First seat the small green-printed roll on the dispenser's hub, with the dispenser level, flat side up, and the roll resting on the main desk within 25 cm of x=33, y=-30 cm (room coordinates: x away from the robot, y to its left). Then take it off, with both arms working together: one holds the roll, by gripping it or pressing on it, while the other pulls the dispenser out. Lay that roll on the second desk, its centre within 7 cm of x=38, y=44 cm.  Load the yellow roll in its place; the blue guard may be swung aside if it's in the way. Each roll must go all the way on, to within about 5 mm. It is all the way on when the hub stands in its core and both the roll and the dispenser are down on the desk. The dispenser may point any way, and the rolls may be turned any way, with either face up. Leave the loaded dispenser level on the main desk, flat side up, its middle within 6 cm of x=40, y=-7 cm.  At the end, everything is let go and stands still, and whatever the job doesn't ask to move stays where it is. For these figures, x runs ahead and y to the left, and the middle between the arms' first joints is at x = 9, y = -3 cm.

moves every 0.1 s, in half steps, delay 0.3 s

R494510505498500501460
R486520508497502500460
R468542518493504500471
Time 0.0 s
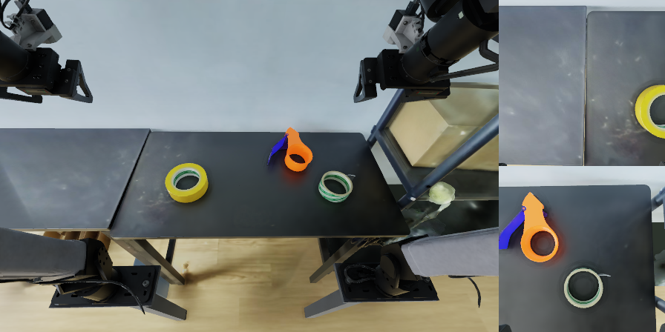C551 R567561345502588548600499497092 L411565340499590544600500503092

R456560527490506500491
R458560530492506499495
R460560534494510499500
R460556534496512498500
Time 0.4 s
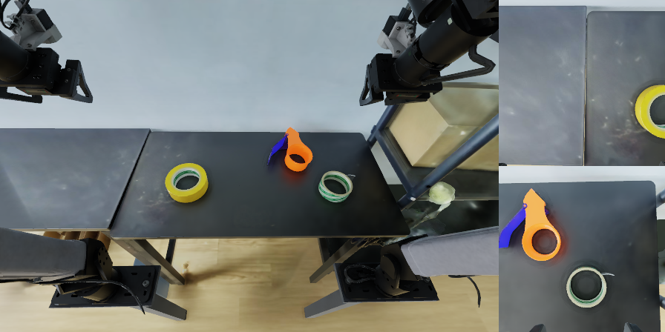C551 R563566346501590544600500497045 L411565340499590544600500503092

R455562537496512498500
R469546529498510497500
R469548529498512497500
R467550529496512498500
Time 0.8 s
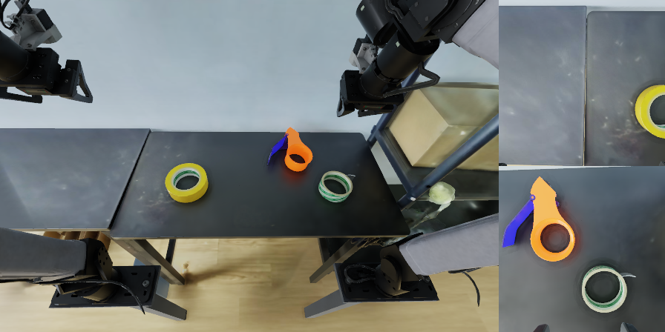C551 R555576350501593538600501496045 L411565340499590544600500503092

R457564533493510497500
R469554525495508496500
R474548522495508496500
R476538518498508497500
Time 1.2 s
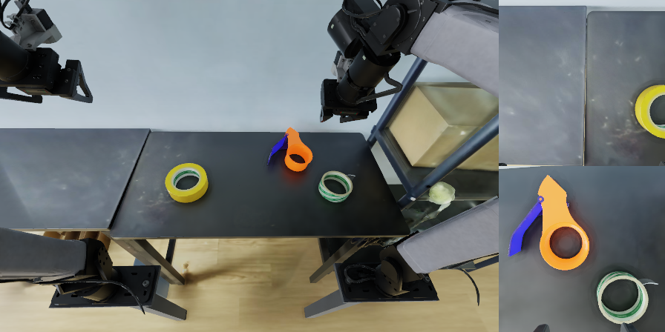C551 R549584354502594534600501492045 L411565340499590544600500503092

R473540517498508497500
R475540516496506495500
R481534511496506495500
R489526508496506495500
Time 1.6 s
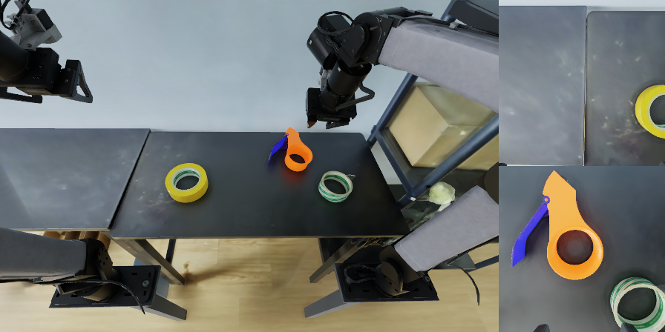C551 R544591358502595531599501490045 L411565340499590544600500503092

R490520507498504497500
R491518504
R489518505
R488520504496502495500
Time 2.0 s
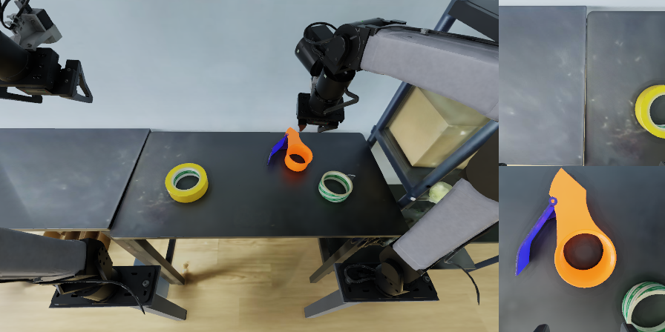C551 R542595360502596529599501488045 L411565340499590544600500503092

R488524504495502496500
R491520501496502495500
R493510500
R494504499
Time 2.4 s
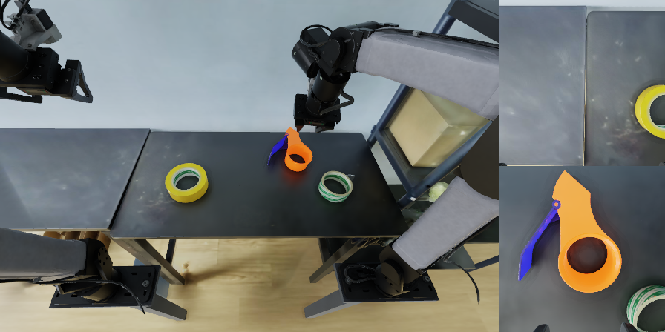C551 R541597361503596529599501488045 L411565340499590544600500503092

R496504498
R498504497
R498504497
R498504497
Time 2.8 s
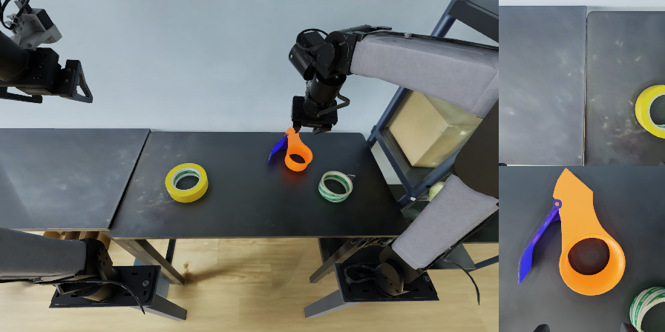C551 R540598361503596529599501487045 L411565340499590544600500503092

R498504497
R498504497
R499504498
R502504499
R504502499
R506500501
R506500501
R512512503502500499500
